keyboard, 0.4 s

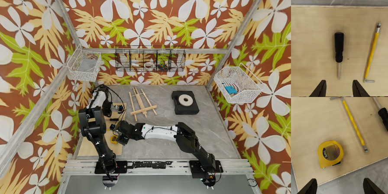R -170 803 311, -56 80 20, 32 -1 95, 67. L -272 782 475, 0 100 -1, 3 -1 -100, 39. Camera 880, 0 77 64, 100 -1 0

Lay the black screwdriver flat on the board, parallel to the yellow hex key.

esc
